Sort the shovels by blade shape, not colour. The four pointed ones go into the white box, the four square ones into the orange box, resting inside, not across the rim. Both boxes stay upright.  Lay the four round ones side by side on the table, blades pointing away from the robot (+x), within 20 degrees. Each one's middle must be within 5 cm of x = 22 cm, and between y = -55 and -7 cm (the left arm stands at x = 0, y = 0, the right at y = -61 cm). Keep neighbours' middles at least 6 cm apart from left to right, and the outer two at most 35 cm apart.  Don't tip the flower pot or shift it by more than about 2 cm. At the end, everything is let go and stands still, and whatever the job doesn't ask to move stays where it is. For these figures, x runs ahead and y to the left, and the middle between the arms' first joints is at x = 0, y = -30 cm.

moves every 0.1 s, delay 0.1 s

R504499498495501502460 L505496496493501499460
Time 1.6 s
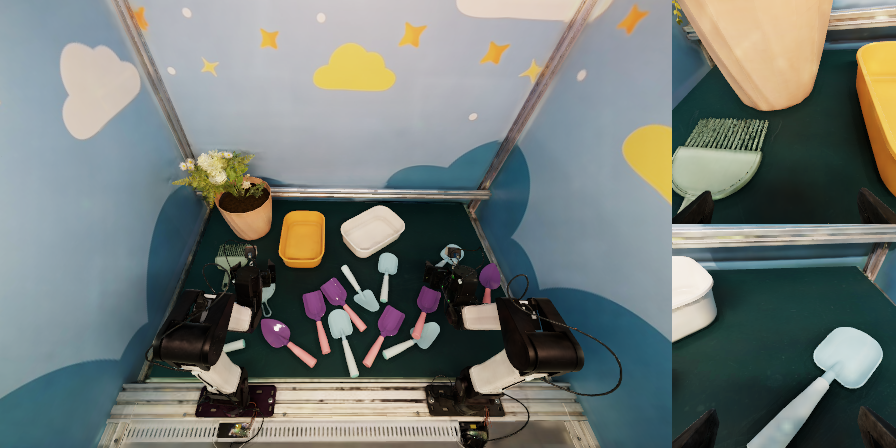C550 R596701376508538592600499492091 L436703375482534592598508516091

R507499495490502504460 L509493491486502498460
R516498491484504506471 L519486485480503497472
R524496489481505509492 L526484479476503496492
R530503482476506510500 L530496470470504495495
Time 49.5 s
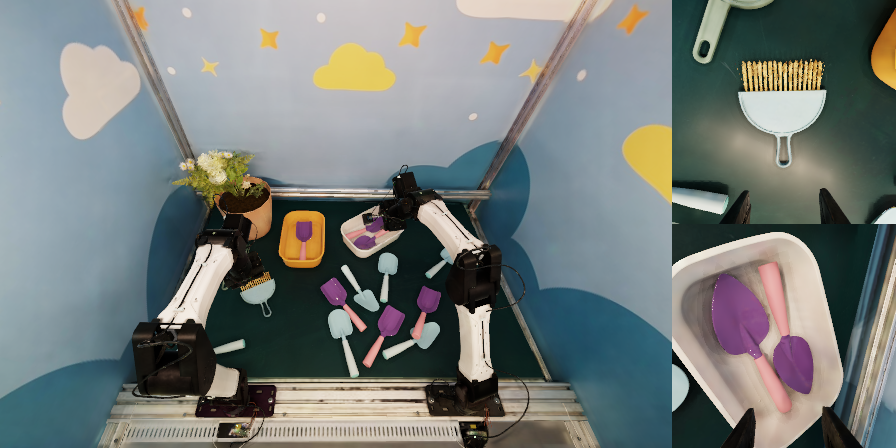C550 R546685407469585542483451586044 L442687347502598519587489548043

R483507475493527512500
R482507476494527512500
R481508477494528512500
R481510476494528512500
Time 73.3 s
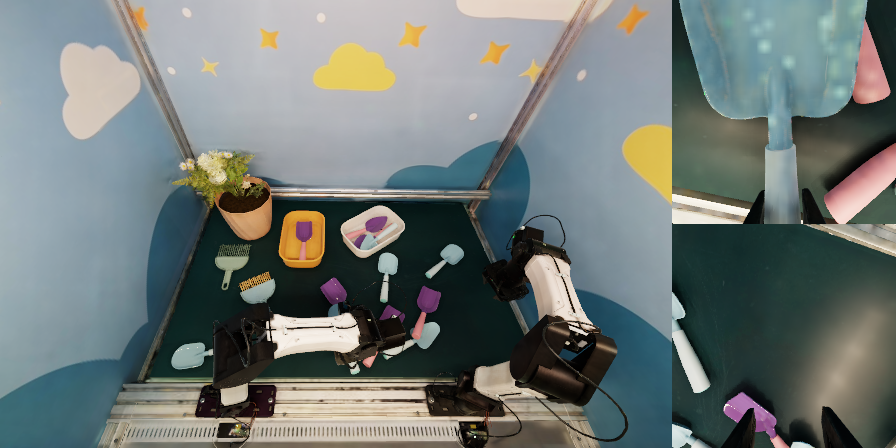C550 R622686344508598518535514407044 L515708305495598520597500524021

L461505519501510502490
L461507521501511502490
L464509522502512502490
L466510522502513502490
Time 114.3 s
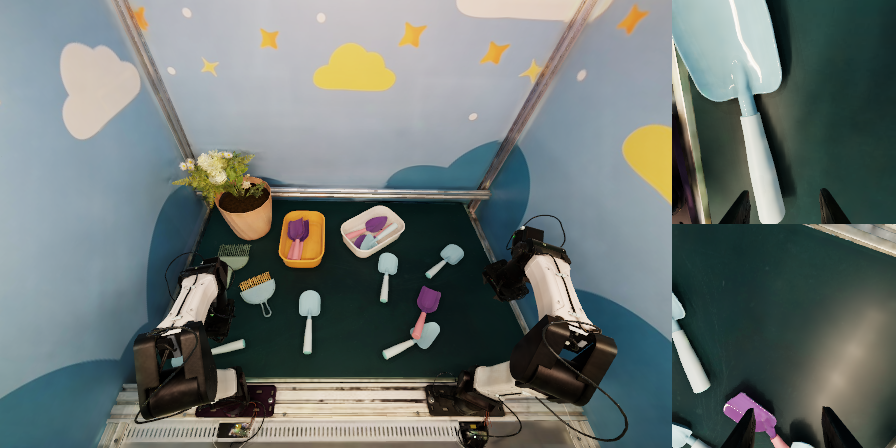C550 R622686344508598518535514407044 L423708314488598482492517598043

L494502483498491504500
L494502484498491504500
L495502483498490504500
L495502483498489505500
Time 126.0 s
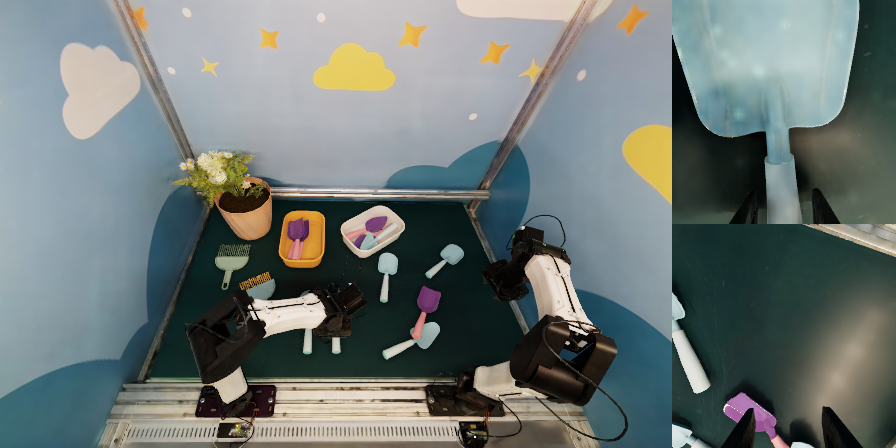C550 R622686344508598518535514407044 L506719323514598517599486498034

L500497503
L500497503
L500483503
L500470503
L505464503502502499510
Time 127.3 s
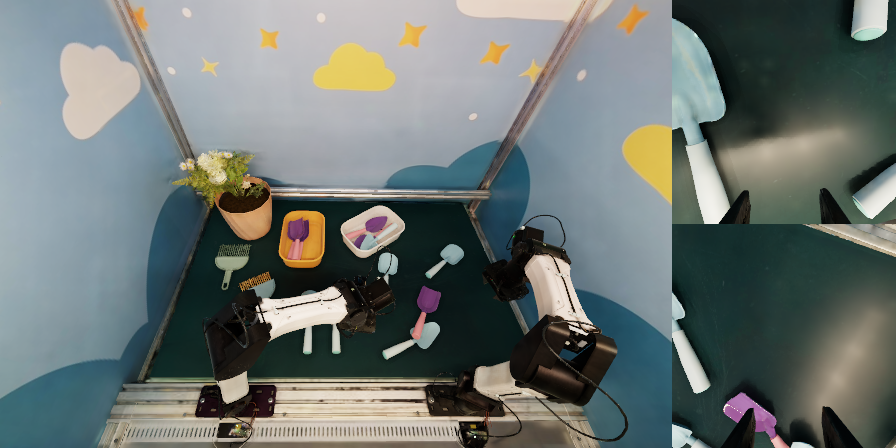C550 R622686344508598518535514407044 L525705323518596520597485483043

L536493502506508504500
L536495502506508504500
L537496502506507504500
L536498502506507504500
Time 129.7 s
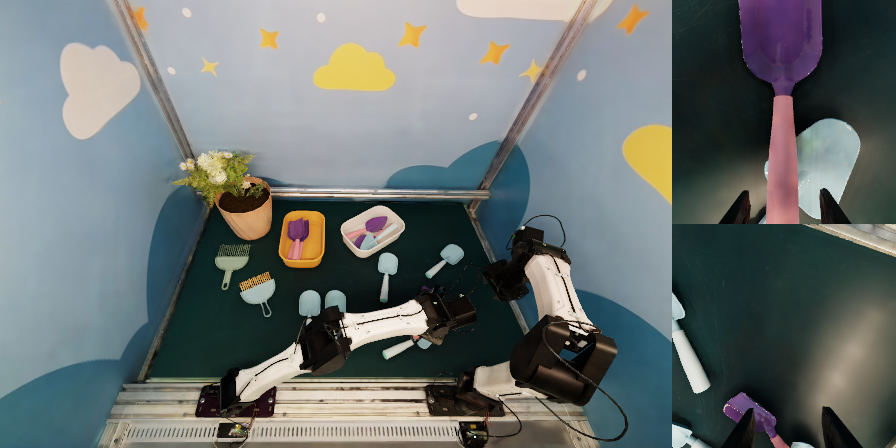C550 R622686344508598518535514407044 L570707323519593531587498451043

L499501502
L499501502
L499501502
hold
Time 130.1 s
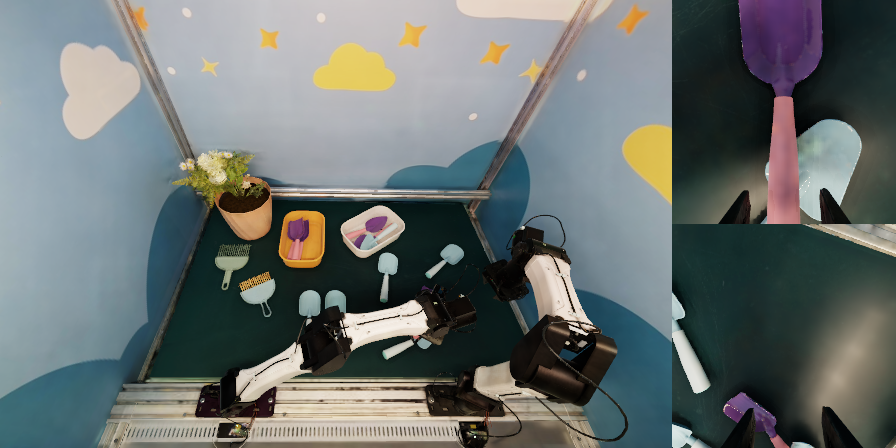C550 R622686344508598518535514407044 L570707323519593531587499450043

hold
hold
hold
hold
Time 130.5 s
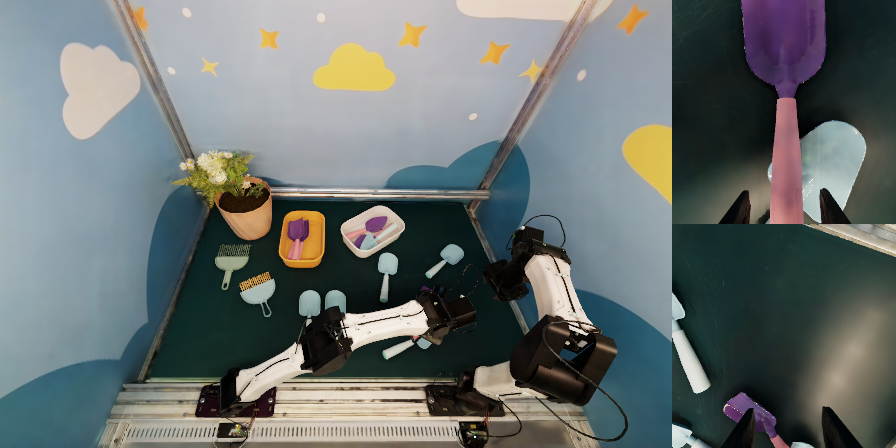C550 R622686344508598518535514407044 L570708323518593532587500450043

hold
L501506499
L501510499500502500500
L500513499
L500514499
L502508500501502498500
L504503500501502497500
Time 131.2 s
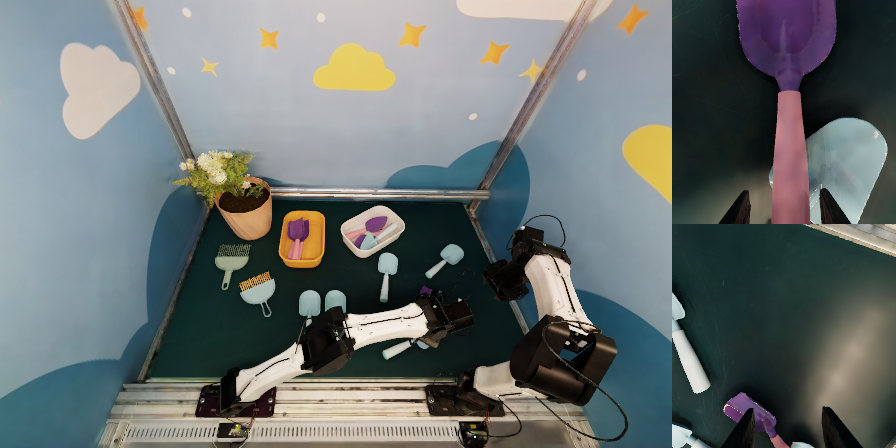C550 R622686344508598518535514407044 L569713323516594531586503449043

L504502500501501496500
L505499501501501496500
L504497501501500496500
L504492501501500496500
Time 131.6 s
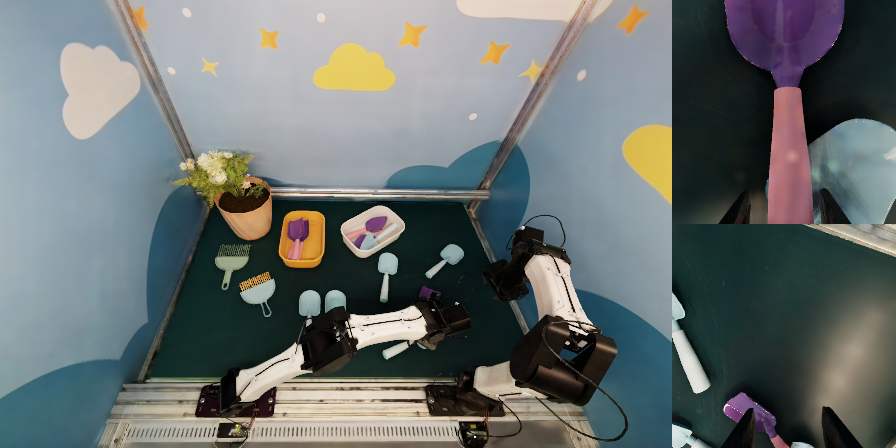C550 R622686344508598518535514407044 L569717323516594531585503448043

L503492501500500496500
L502492500500500497500
L502491500500500497500
L501491500500500497500
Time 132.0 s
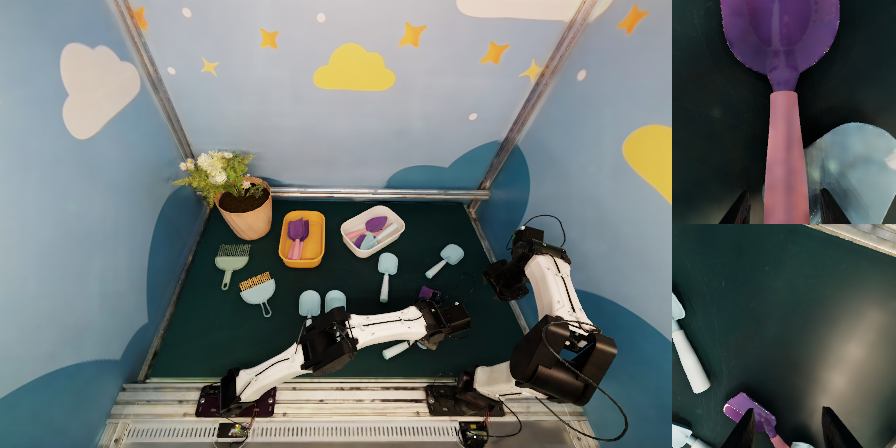C550 R622686344508598518535514407044 L570717323517593532585502448043

L501491500
L501490500
L504487501501500496500
L504488501500500497500
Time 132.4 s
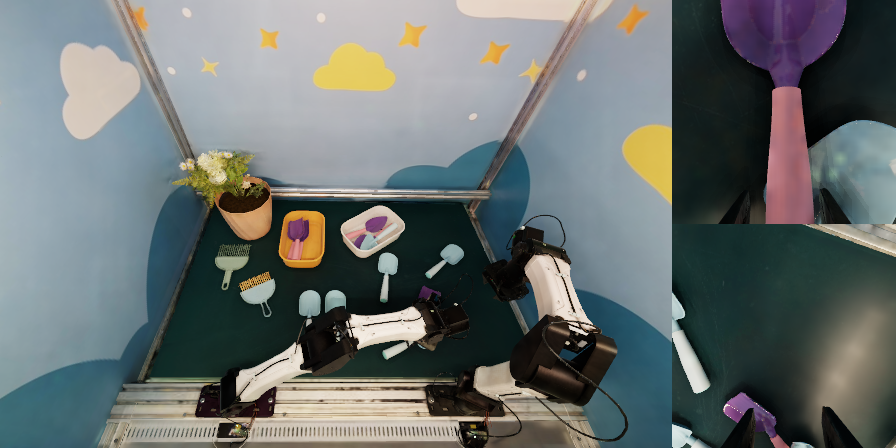C550 R622686344508598518535514407044 L569717323517593532585502448043

L502493500
hold
hold
hold
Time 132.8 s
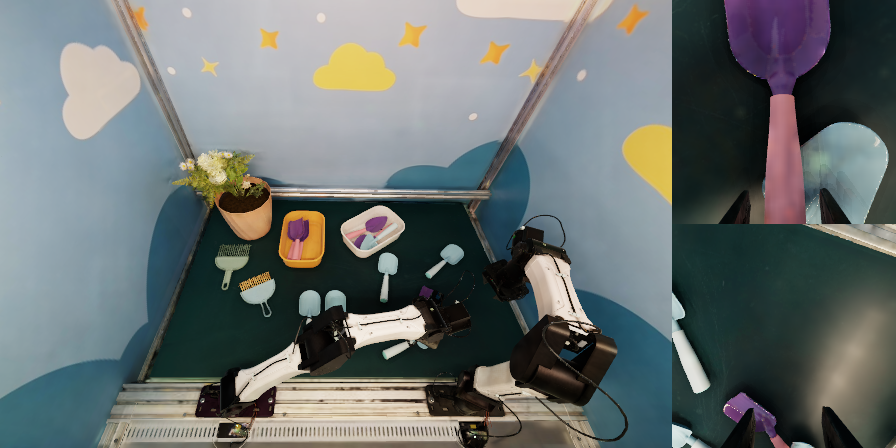C550 R622686344508598518535514407044 L570714323519593532585500448043

L499502500
L499503500
L498504500
L498505500
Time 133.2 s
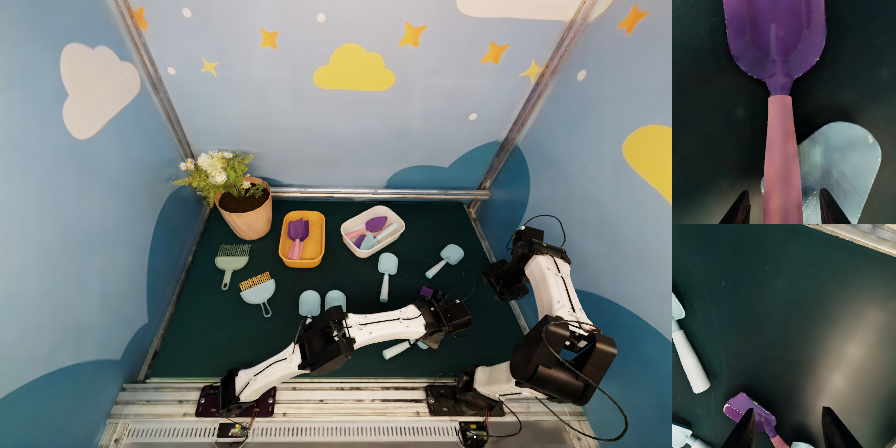C550 R622686344508598518535514407044 L570714323520593532585500448043

L499505500
L499505500
L499505500
L500505500
L500505500
L500505500
L500504500
L500504500
L499504500500500500465
L499503500500500500465
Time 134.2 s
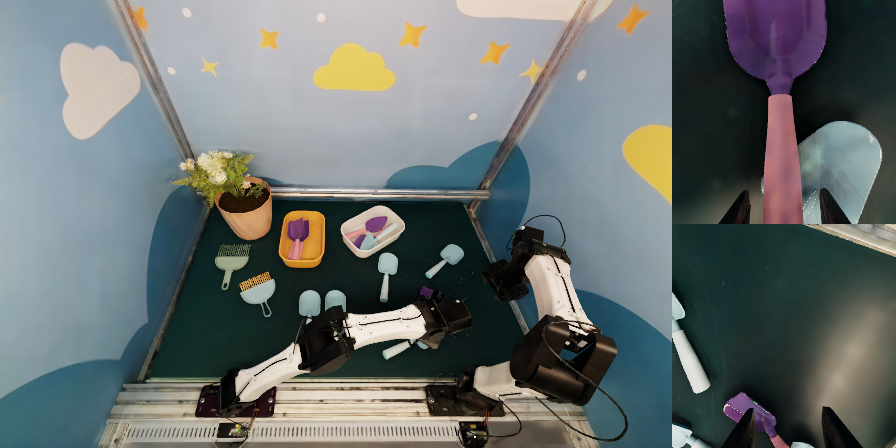C550 R622686344508598518535514407044 L570714323520593532585500448035

L499503500500500500482
L499503500500500500486
L499503500500500500486
L499503500500500500486
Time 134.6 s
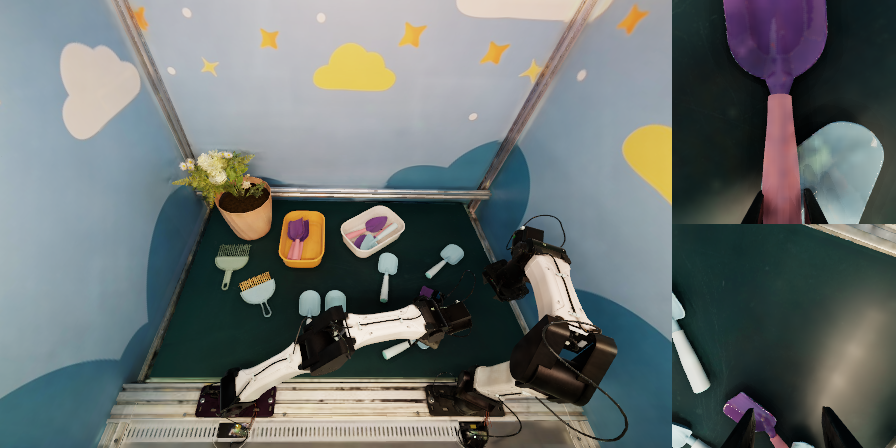C550 R622686344508598518535514407044 L570714323519593532585500447023

L500492499
L500482498
L500469498
L500458500
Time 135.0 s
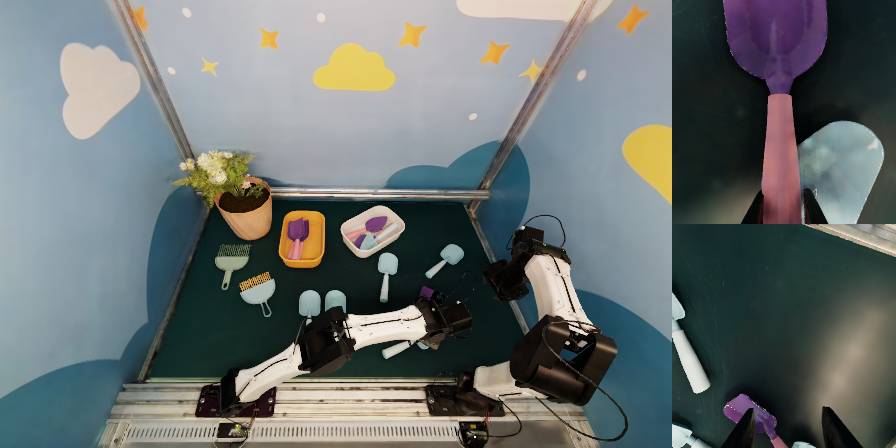C550 R622686344508598518535514407044 L570712322519593532585500447023

L498468500
L494485499
L490501498499500505490
L492503499499500504490
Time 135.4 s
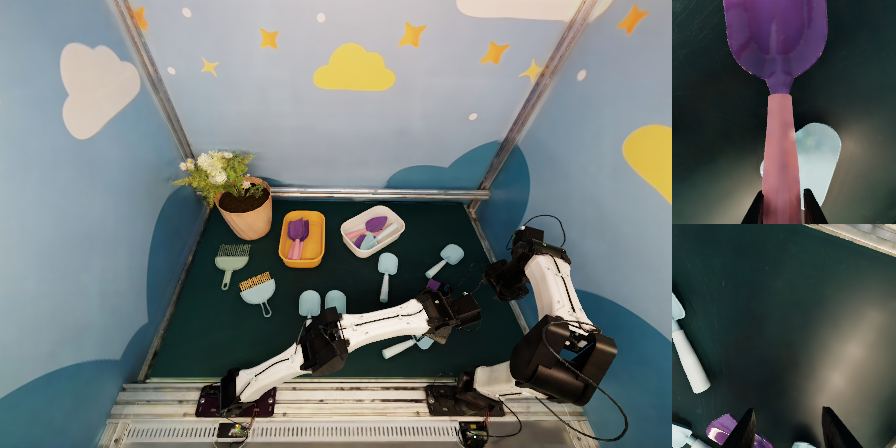C550 R622686344508598518535514407044 L572703323522592532585498447023

L496501500
L497499500
L498499500
hold
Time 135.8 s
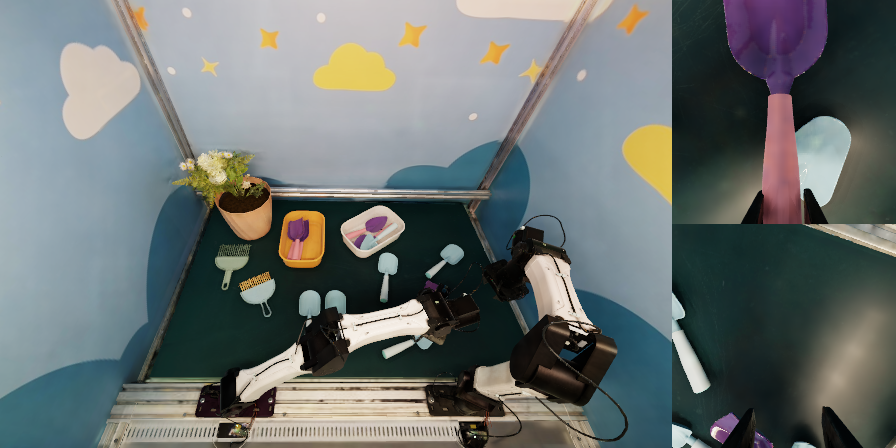C550 R622686344508598518535514407044 L571703322520593532585500447023

hold
L501498501
L501498501
L501498501
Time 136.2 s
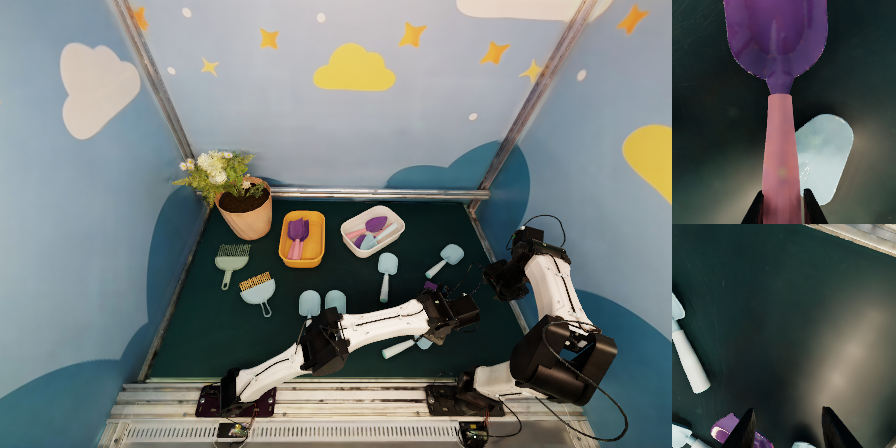C550 R622686344508598518535514407044 L570703322519593531585500447023

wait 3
L496495504501498499490
L492491508502496499490
L481488516504494497490
L472481524506492495490
L467471530509492491490
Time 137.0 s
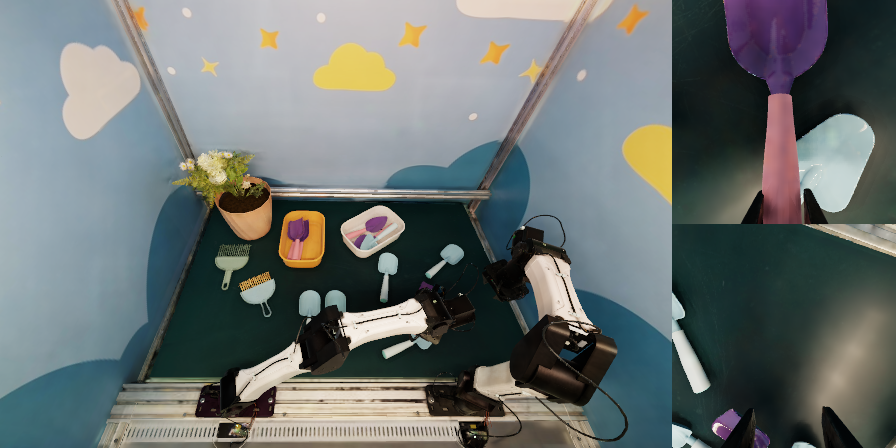C550 R622686344508598518535514407044 L566707323514594531586504449023

L473459536511492486490
L476459536512493485490
L477464535512494487490
L475472533510494489490
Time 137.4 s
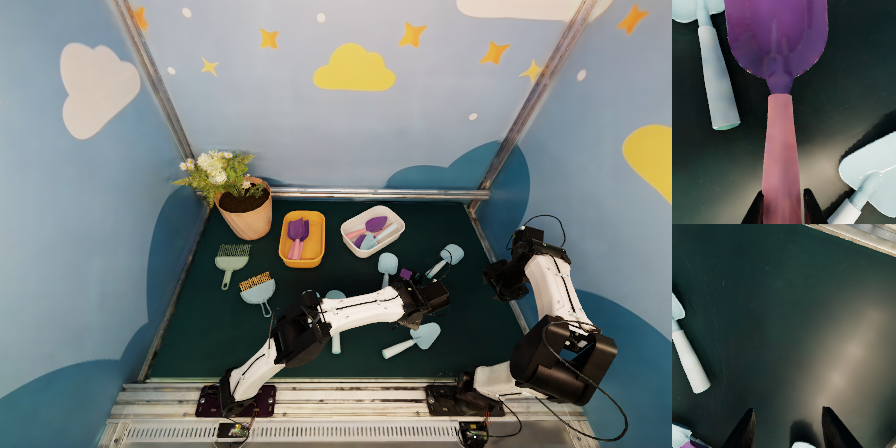C550 R622686344508598518535514407044 L553702333516591537590502456023

L473476533509495491490
L471476533509495492490
L471475532509495492490
L470475531509495492490
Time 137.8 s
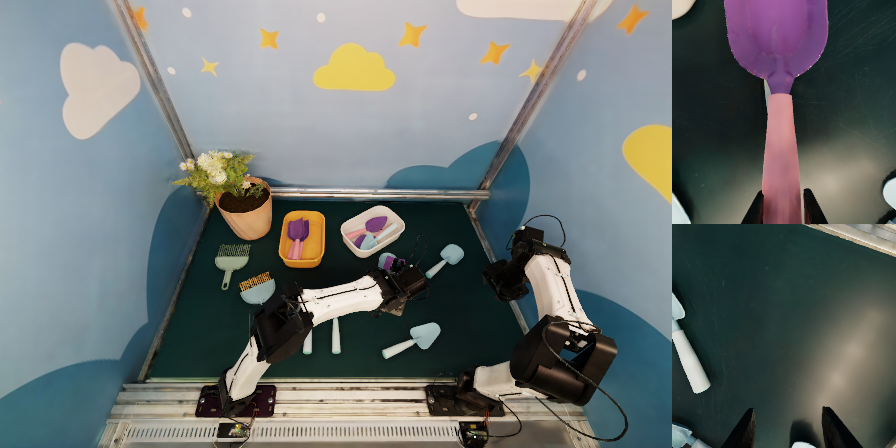C550 R622686344508598518535514407044 L543701342517589542593500462023

L470475531508496493490
L469477531507496494490
L469478530507496494490
L469480528505496495490
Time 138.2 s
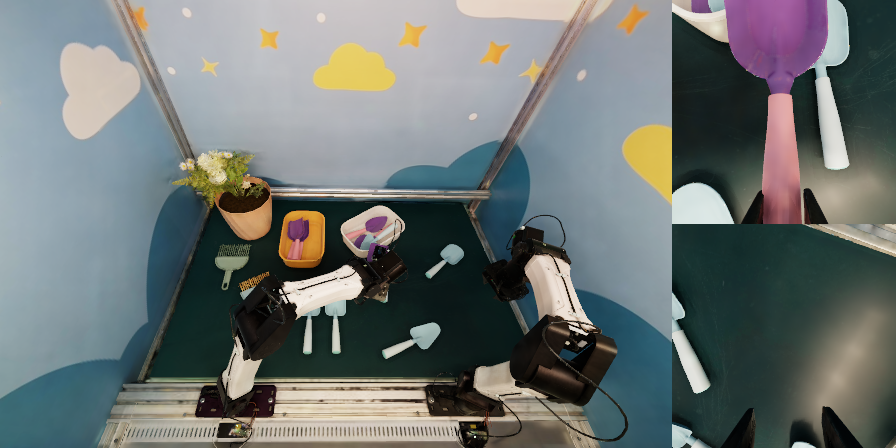C550 R622686344508598518535514407044 L531698353517587546595499468023

L469481526504497495490
L470481526504497496490
L469483525504497497490
L469484525503497498490
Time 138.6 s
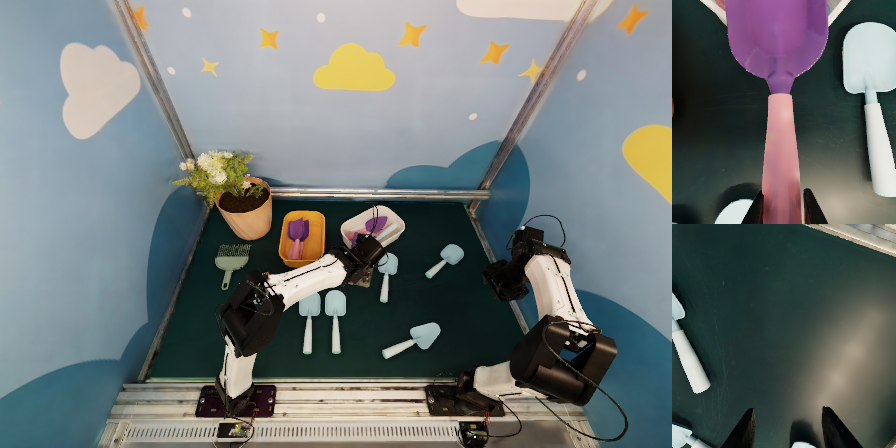C550 R622686344508598518535514407044 L520696362514586548597499475023

L468484525502497498490
L467485525502496499490
L467485524501496499490
L468484524501496500490
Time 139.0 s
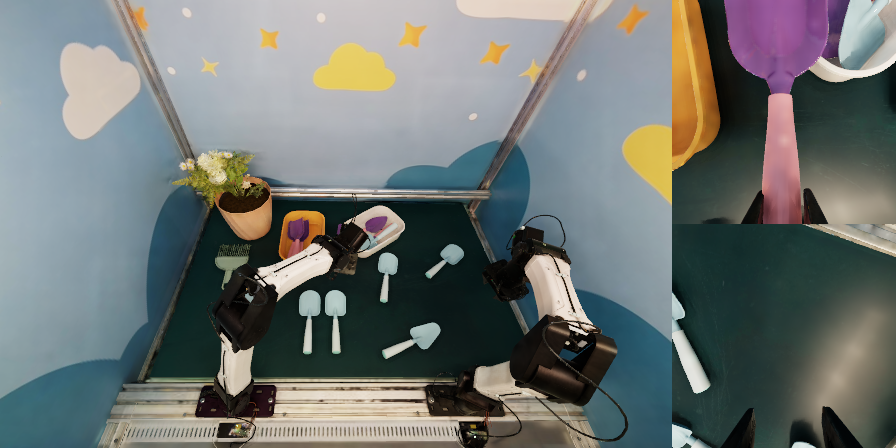C550 R622686344508598518535514407044 L508696371509587548598500481023

L469484525501496501490
L481487518
L480494517499498502490
L477501518497498504490
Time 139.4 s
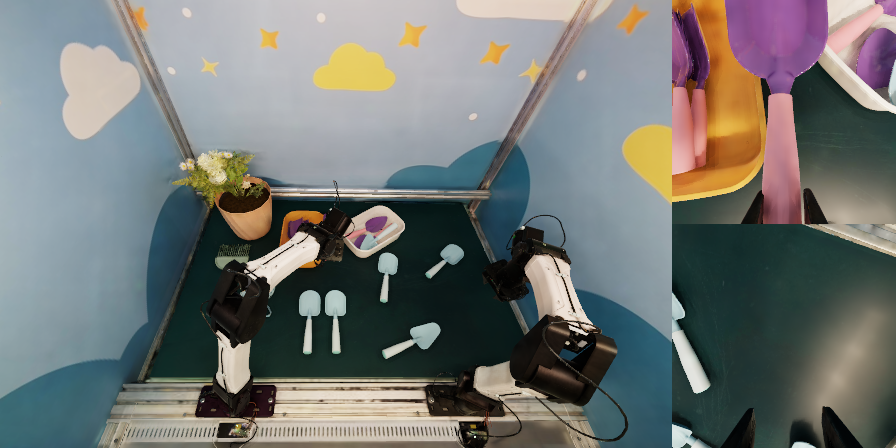C550 R622686344508598518535514407044 L498692380505587549599501487023

L481503515497498503490
L475504518497496504490
L472504520497495505490
L480502517498496504490
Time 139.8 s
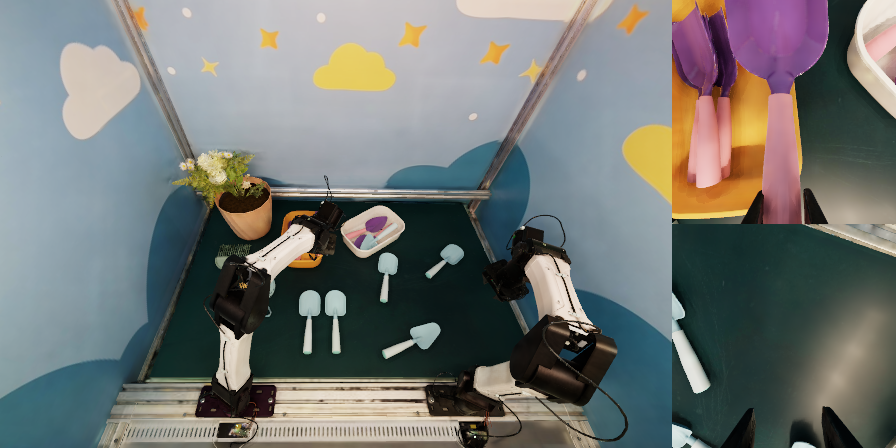C550 R622686344508598518535514407044 L490694386500589546600504491023

L479506515498496504490
L479509512498495505490
L485516510499496504490
L489520508501496503490
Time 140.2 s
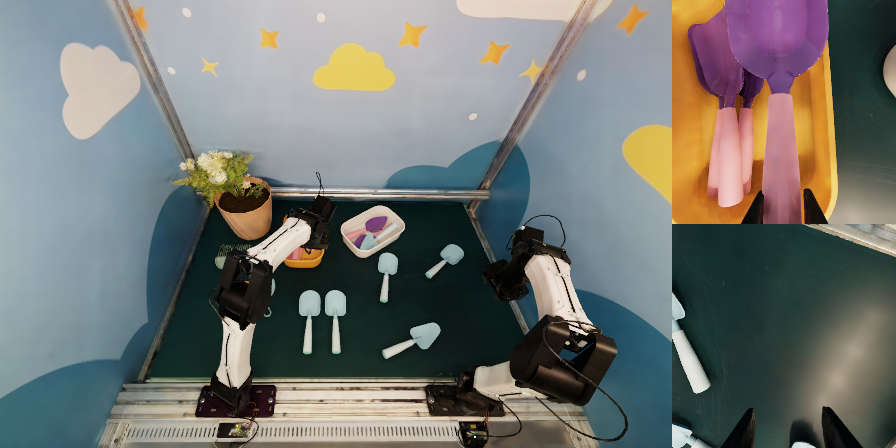C550 R622686344508598518535514407044 L484697391495590543600507496023

L494515504502498502490
L499515501502499502490
L501514500503499501490
L501516500
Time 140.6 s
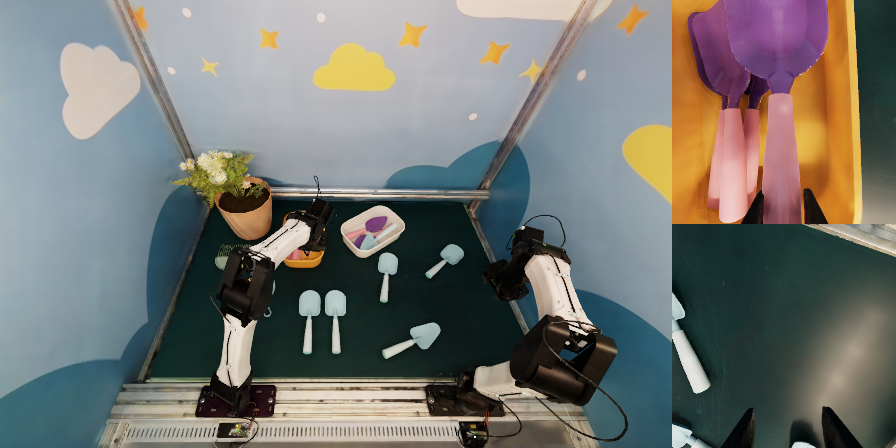C550 R622686344508598518535514407044 L482701392493590542600509498023

L501515499
L502511500503499500490
L502510500503499500490
L502511499
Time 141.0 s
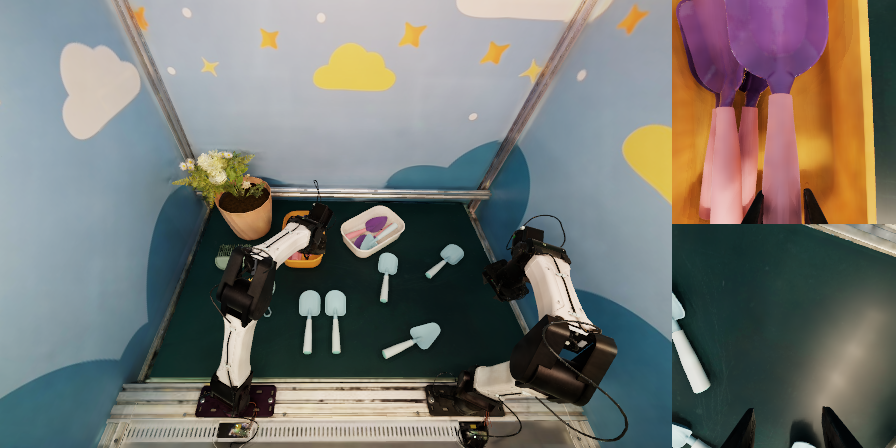C550 R622686344508598518535514407044 L482705391493590543600509498023

L502512497
L501510496
L501508496
L500507496
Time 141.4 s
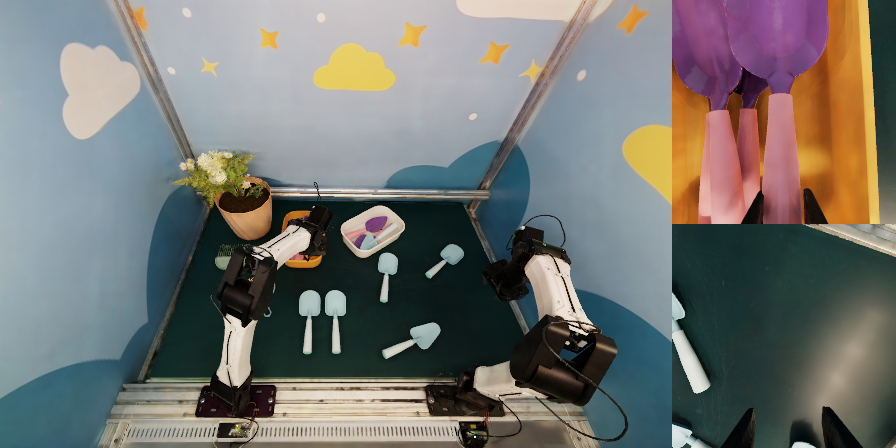C550 R622686344508598518535514407044 L482707392494589544600508498023

L500506496
L500506496
L500506496
L500505496
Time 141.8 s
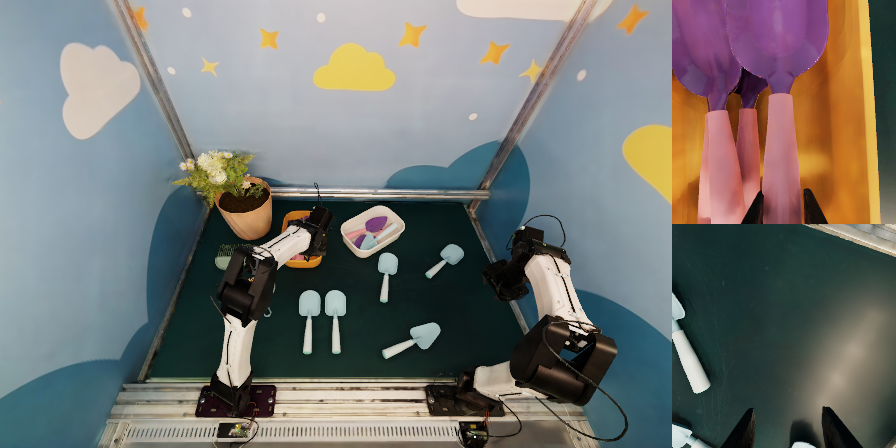C550 R622686344508598518535514407044 L482708392493589545600509498023

L499503496
L499502497
L498501498
hold
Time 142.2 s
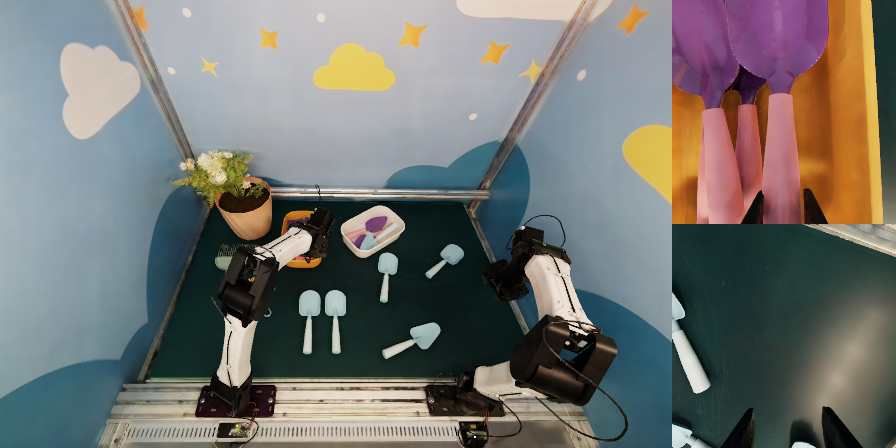C550 R622686344508598518535514407044 L483709391492589545600509498023

hold
hold
hold
hold
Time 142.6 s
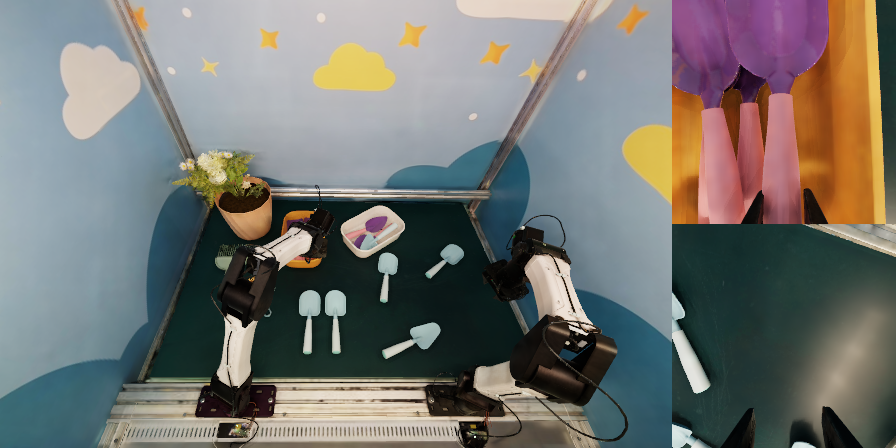C550 R622686344508598518535514407044 L483709391492589545600509499023

R499500501500499499500 L499499499499500501514
R499500502500498499500 L500499499499500501512
R496502508499496498500 L500485499499500500510
R494505513499495498500 L502470502
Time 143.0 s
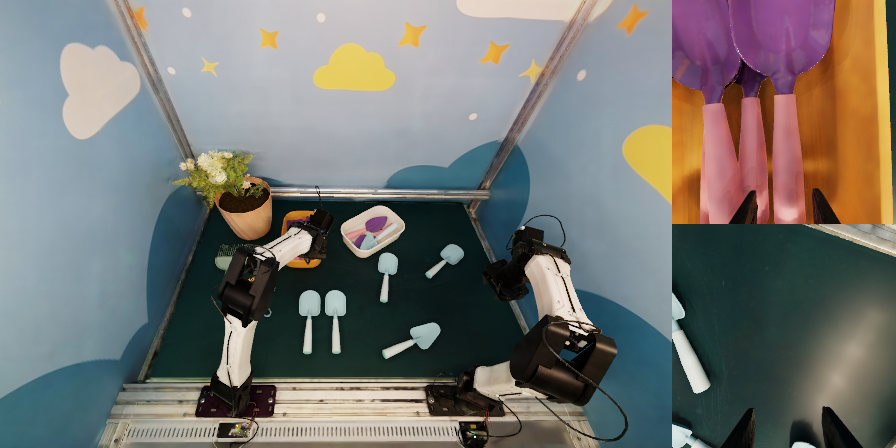C550 R622686344508598518535514407044 L482709390491590543599510499034

R491509520498494497500 L499464500500499498509
R491510525499495496500 L497461498501497496509
R492509529500495496500 L488464488499496495506
R493507530501496495500 L483462480499495493500
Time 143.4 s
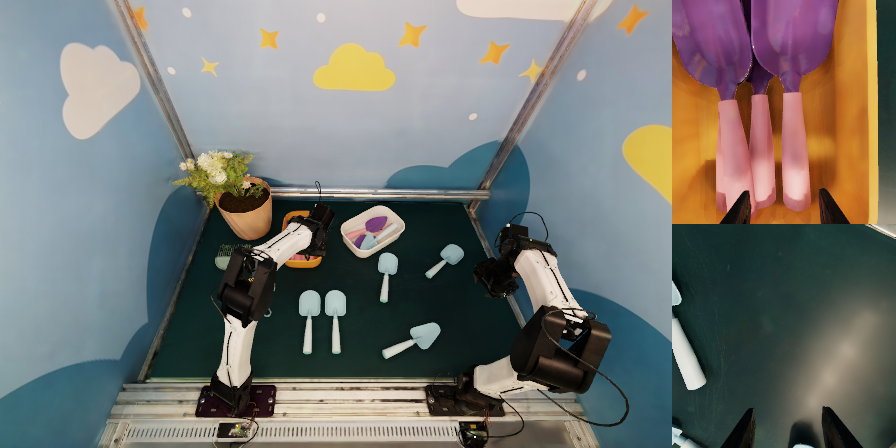C550 R617690348507599514542509410044 L481704388490591540599511500042

R494507531502497495500 L477461477499494492500
R493508531502497495500 L474466473499494492500
R493509531502497496500 L474475471497495492500
R493510531502497496500 L475481470496495493500
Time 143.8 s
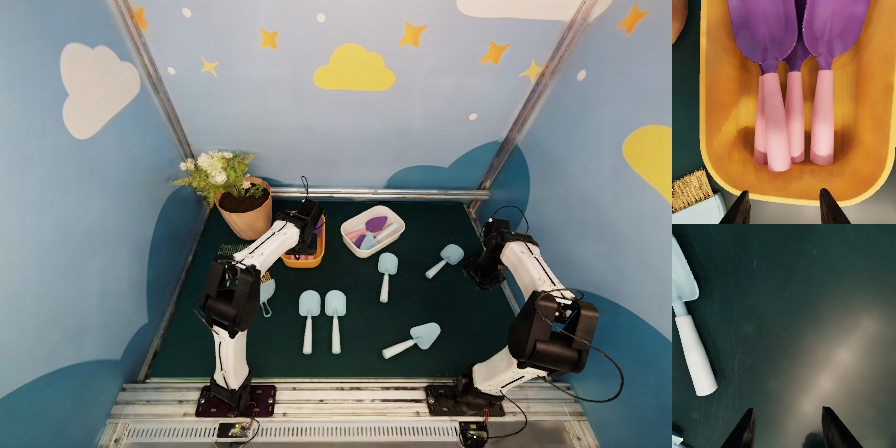C550 R613693355509599513548507412044 L473695381491592537600507507043

R493510531501497496500 L476483470497495493500
R492510531501497496500 L476483470498495493500
R492510531501497496500 L476483469498496492500
R492510530501497496500 L476483471498496492500
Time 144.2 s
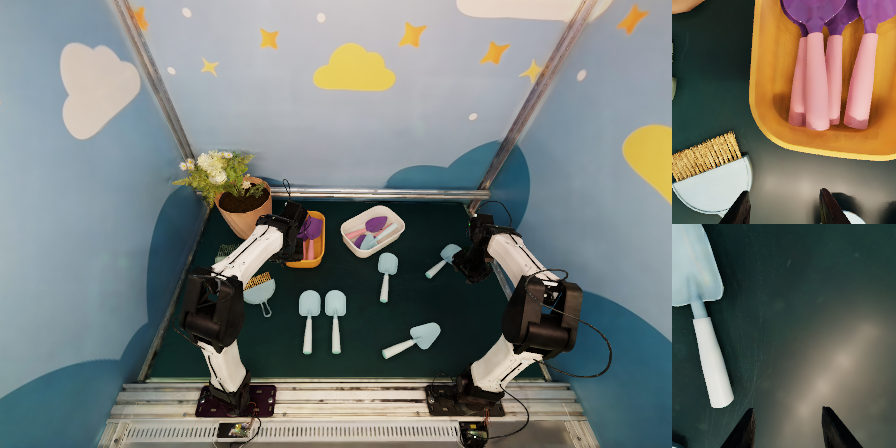C550 R610698363510599512552505415044 L464693371492595531599504513043

R492511529501497496500 L475485471498496492500
R491511529501497496500 L476487470497496493500
R491512529501497496500 L476489469497497493500
R491512528501497496500 L478489471497498494500
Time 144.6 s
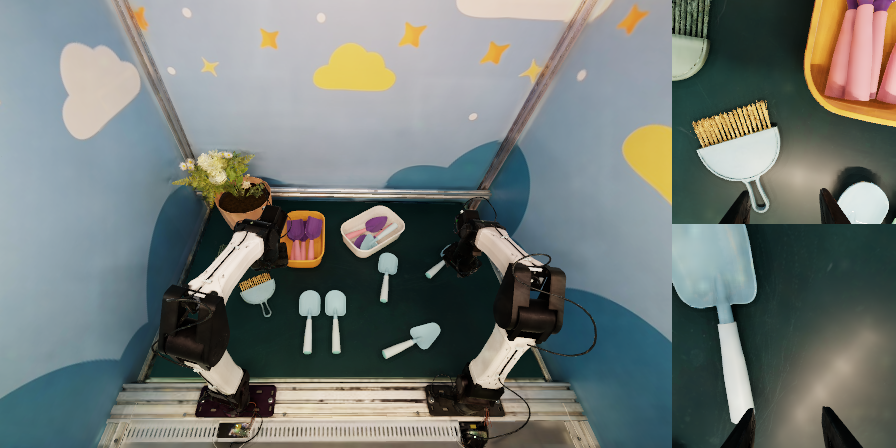C550 R606702371512599512557503418044 L454690362494596527598500522043

R495508521501498497500 L487491479498500495500
R496507518501498497500 L490492482499501495500
R497506517501498497500 L491493484499501495500
R496507517500498497500 L489494483499500495500
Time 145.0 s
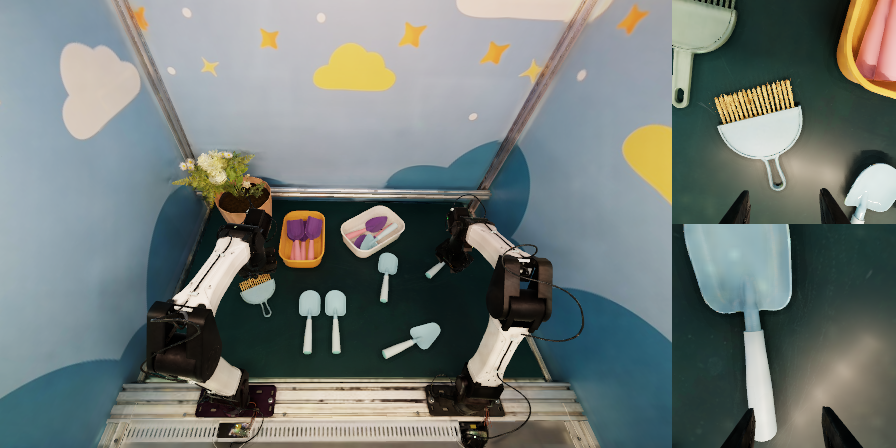C550 R604705376513598512559502419044 L447689355496597523596498527043

R496508515500498497500 L491492486500500496500
R498506511500498497500 L497493490501502497500
R499504510500498497500 L499494492501502497500
R499504510500498497500 L498495493500502496500
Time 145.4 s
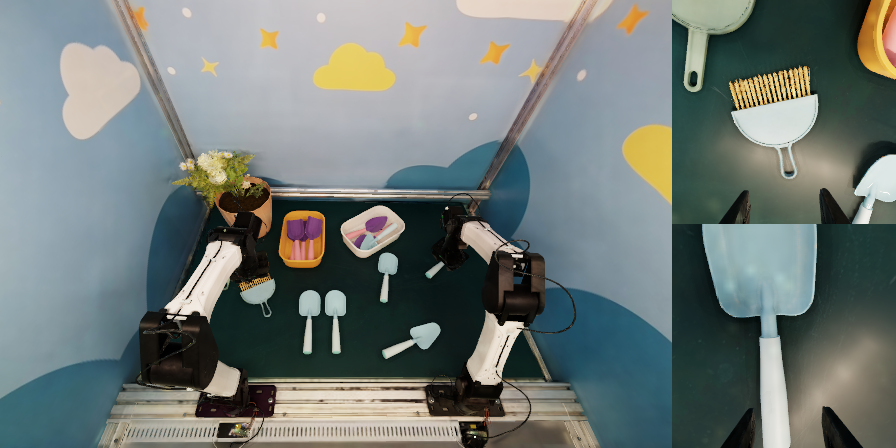C550 R602707379514598512561501421044 L444688351497598521595497530043

R498505511500498497500 L496495493500501496500
R498506509500498497500 L496495493500501496500
R498506509499497498500 L498495493501501496500
R499505509500497498500 L498494493501501497500
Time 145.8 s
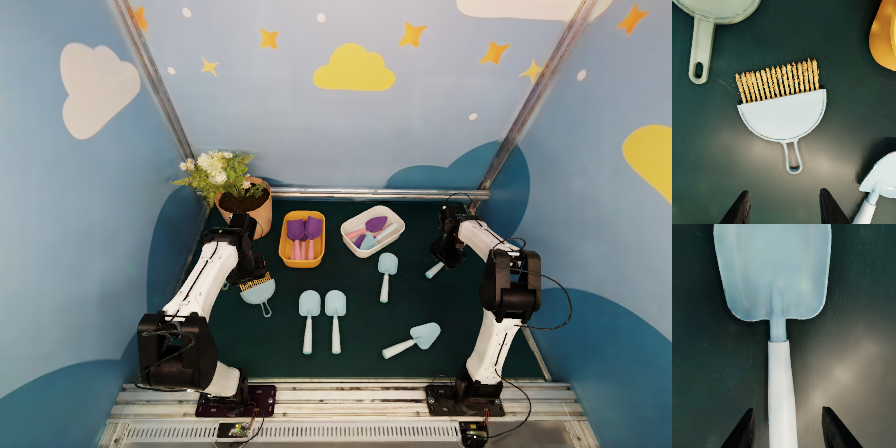C550 R602708381515598512562500421044 L442689349498598518595496532043

R499504508500498498500 L500494495502502497500
R499503505500498498500 L502494497502502497500
R500502505 L503494499502503497500
R500502505 L503494500502503498500
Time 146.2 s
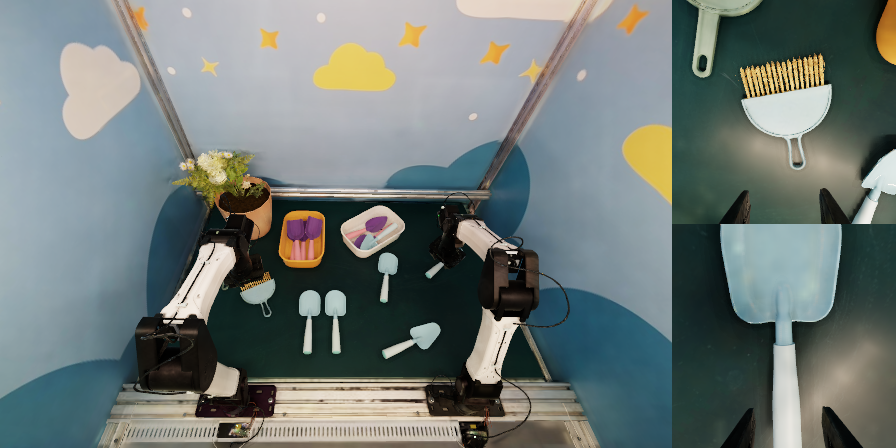C550 R601709382515598512562500422044 L441689347498599517594496533043

R501502505 L503494500503503498500
R501502505 L503494501503502498500
R500502504 L502494501503502498500
R500501502 L501496501
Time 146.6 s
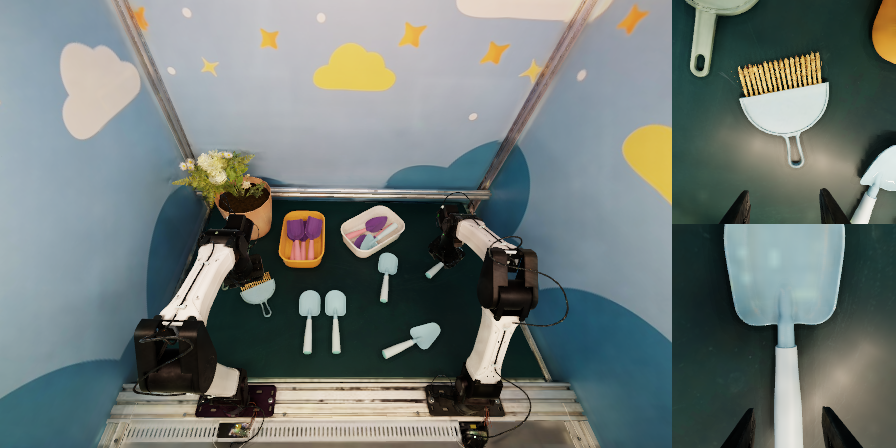C550 R601709383515598512563500422044 L441688347500598518595494532043

L501498501
hold
hold
hold
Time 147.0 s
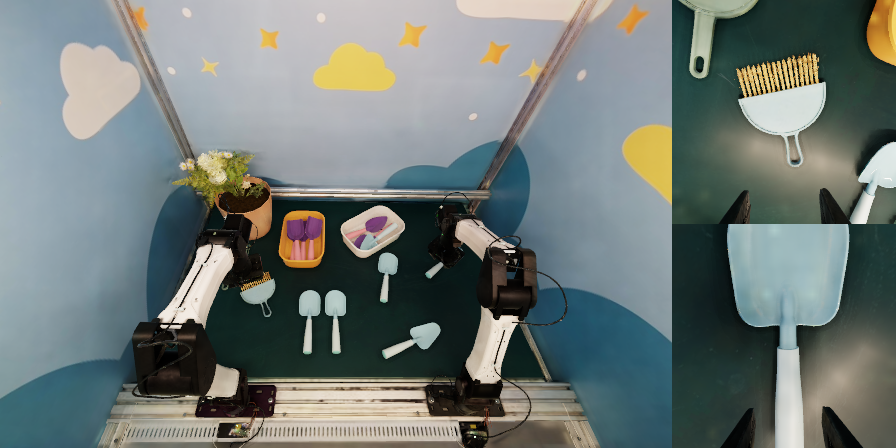C550 R601709383516598512563499423044 L441687347501598519595493531043

R501507500
R501513500
R502517499
R502520496
R502519494
R502517494
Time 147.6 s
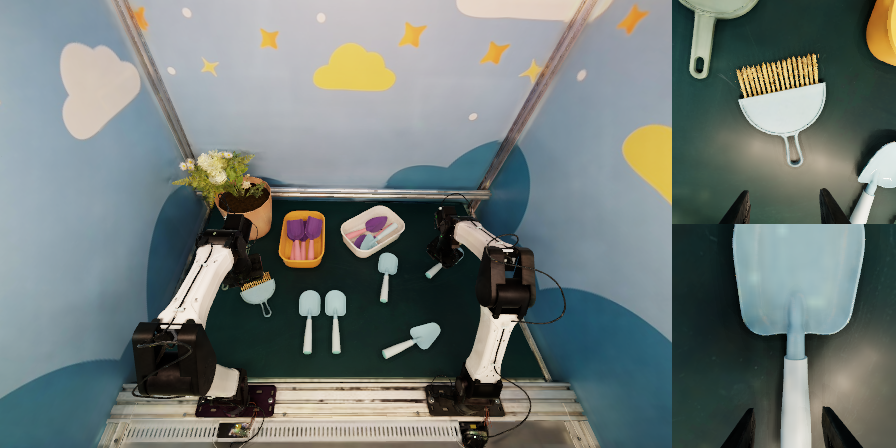C550 R601712384516598513564500423044 L441687347501598519595493531043

R501516495
R501516494
R501516493
R502513493
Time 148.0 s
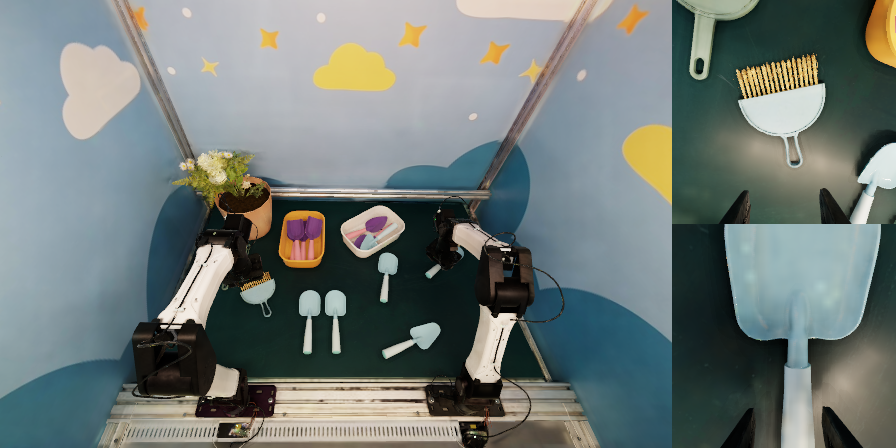C550 R601715384516598514564500423044 L441687347501598519595493531043

R501510493
R501508493
R501507493
R501507492
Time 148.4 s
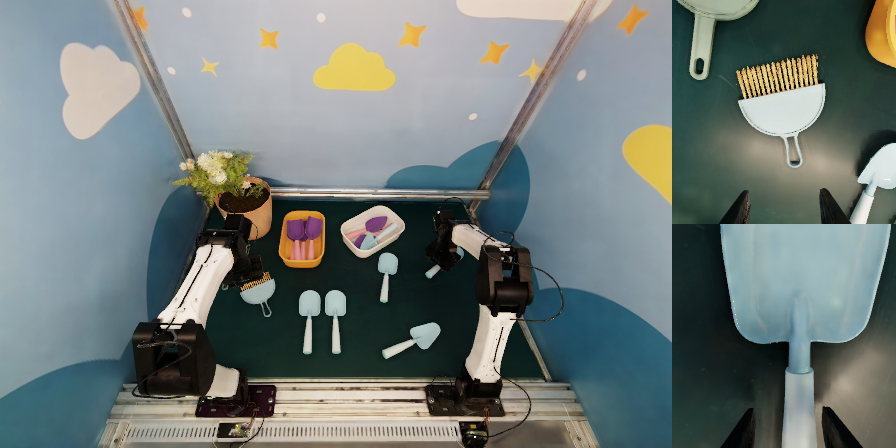C550 R601716385516598514564501423044 L441687347501598519595493531043

R501507492
R501507492
R501504495
R500502498
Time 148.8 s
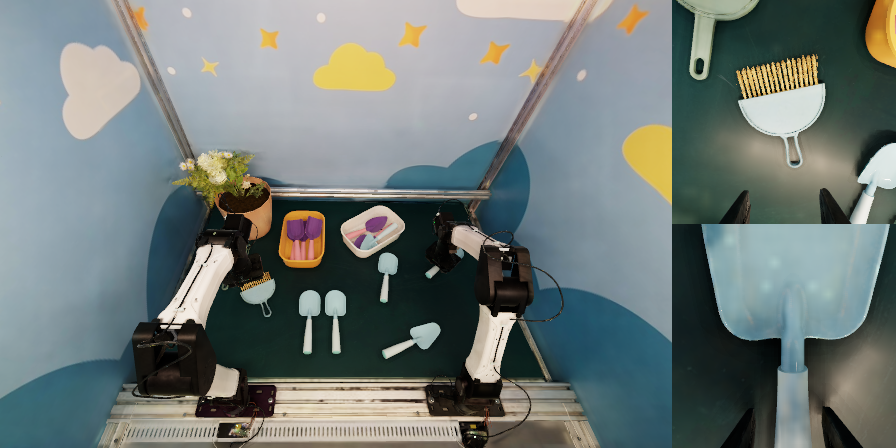C550 R601718383516598512564499423044 L441687347501598519595493531043

hold
R500500500500500500465
R500500500500500500465
R500500500500500500481
